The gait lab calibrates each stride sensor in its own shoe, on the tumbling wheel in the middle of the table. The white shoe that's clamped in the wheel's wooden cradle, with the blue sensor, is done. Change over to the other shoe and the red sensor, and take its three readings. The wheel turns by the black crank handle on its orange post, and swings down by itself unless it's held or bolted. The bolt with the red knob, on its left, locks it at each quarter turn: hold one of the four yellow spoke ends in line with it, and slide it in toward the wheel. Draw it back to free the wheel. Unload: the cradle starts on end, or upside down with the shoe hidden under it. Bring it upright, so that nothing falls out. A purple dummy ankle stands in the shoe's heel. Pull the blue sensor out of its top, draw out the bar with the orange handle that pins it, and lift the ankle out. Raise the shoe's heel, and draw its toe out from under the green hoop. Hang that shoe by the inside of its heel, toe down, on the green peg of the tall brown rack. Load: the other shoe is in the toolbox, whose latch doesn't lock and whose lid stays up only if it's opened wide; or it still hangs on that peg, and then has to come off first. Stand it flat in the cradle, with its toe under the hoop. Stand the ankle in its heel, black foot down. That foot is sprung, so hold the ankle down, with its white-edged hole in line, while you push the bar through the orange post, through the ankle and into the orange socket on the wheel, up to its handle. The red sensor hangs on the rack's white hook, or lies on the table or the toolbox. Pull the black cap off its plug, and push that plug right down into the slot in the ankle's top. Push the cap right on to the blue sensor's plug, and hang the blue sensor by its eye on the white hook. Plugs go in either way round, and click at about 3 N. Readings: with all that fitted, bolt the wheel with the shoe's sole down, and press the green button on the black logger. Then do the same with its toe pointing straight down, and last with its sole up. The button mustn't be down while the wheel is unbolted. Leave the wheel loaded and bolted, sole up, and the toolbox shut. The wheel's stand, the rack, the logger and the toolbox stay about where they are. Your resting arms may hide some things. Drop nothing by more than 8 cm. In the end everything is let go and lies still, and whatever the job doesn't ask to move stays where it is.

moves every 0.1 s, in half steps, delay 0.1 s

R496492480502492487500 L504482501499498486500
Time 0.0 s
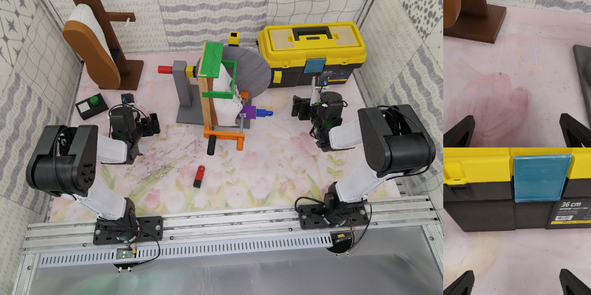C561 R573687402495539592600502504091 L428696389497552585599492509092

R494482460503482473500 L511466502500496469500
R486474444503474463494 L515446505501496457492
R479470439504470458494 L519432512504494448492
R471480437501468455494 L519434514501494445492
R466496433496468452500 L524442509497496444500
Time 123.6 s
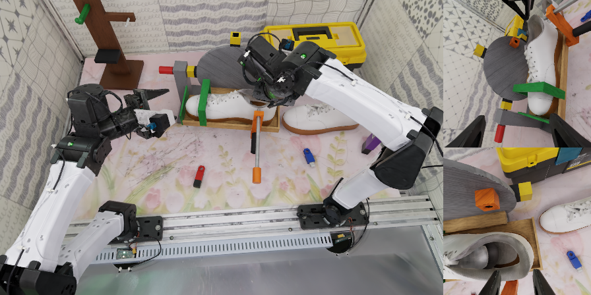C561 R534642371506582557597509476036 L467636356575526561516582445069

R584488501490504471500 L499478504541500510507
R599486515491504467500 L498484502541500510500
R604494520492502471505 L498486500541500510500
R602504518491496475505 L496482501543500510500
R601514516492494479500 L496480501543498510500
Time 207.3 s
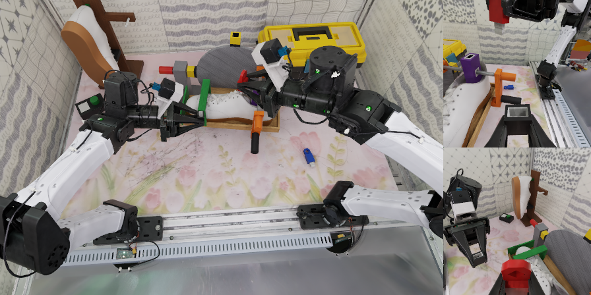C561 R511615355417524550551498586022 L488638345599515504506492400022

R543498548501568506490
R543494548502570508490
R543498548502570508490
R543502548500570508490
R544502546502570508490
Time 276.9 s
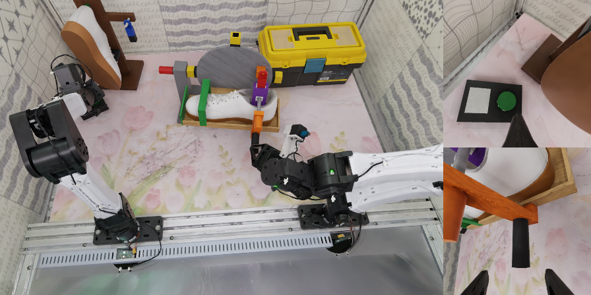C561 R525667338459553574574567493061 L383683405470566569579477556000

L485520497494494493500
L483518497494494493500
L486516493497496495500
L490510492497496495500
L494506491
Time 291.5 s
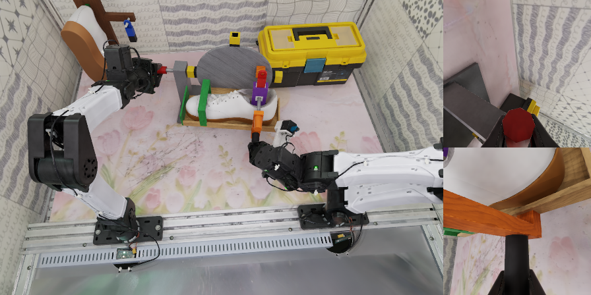C561 R522673346460554574574567492023 L448663413533550580505415552026

R516414501500504502490 L498502500500500500490
R505412503
R495408503501502506490
R480406504502502508490
R469404506502502510490
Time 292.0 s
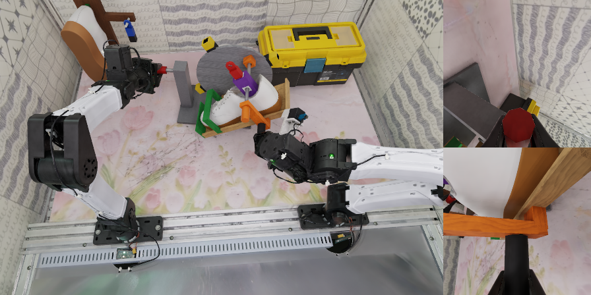C561 R524660346462556574577564491023 L448663413533550580505415552026

R456410507502502512490
R449414508504502518490
R443416510503502524490
R447426509504502528490
R441428510504502532490
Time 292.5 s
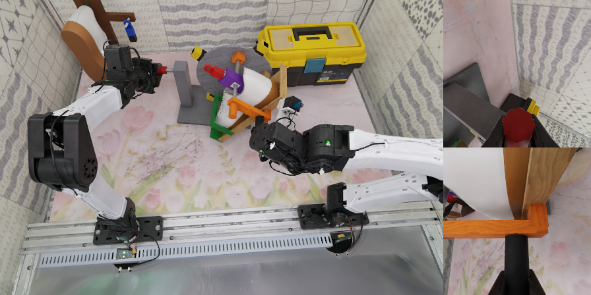C561 R522653346468560573583555491023 L448663413533550580505415552026

R437430511505502534490
R435432509505502536490
R431432510506502538490
R429434510506502540490
R427436511504502538490
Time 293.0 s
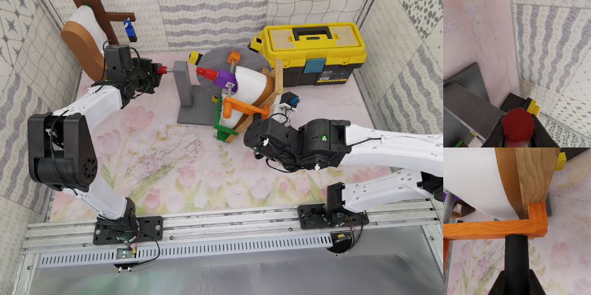C561 R520650346470561573584553490023 L448663413534550580505415552026

R427436511504500538490
R429440512504500538490
R433448512504500538490
R436452509503500536490
R438454508503500536490
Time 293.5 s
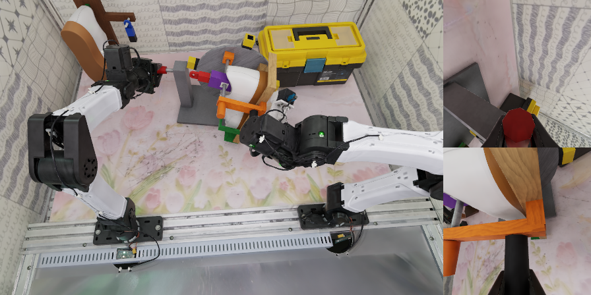C561 R518647346469560573583555490023 L448663413534550580505415552026

R438454508503500536490
R440456508503500534490
R440456508503500534490
R442458508503500534490
R442458508503500534490
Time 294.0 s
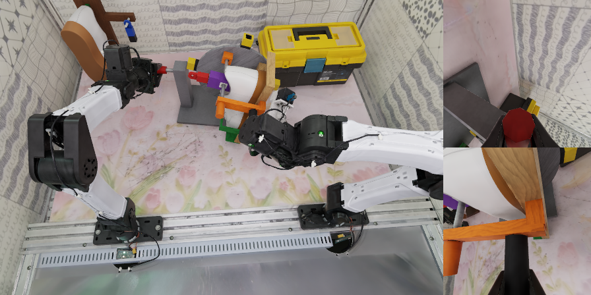C561 R517646347469560574583555490023 L448663413534550580505415552026

R445460509503500534490
R445460509503500534490
R436454509503500534490
R431446510503500534490
R431446510503500534490
R436450509503500534490
R444460507504500532490
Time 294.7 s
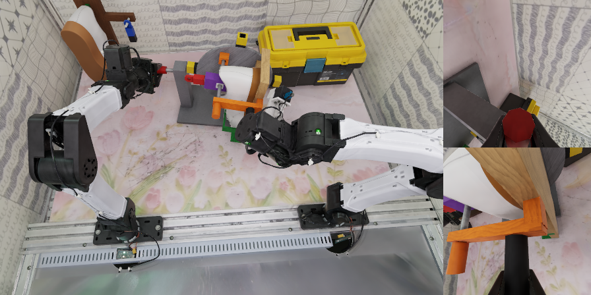C561 R515644347468560574582556490023 L448663413534550580505415552026

R449464508504500530490
R449464508504500530490
R453464508504500530490
R455468507503500526490
R458470506503500524490
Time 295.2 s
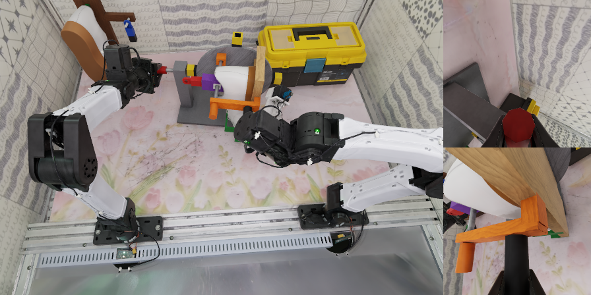C561 R514643347466558574581559490023 L448663413534550580505415552026

R460472506503500524490
R464474505502500522490
R468476504502500520490
R475478505502498518490
R480482504501498514490
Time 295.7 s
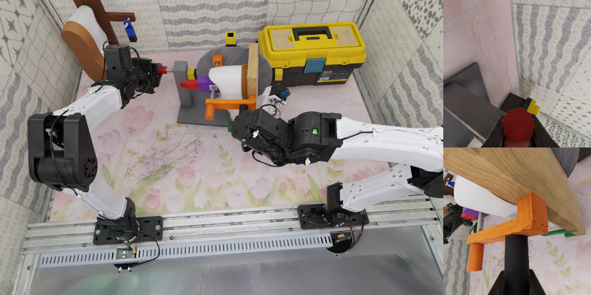C561 R511642347463556574577563491023 L448663413534550580505415552026

R488486502500498510490
R494488501501498506490
R496490503
R498490502
R498490502
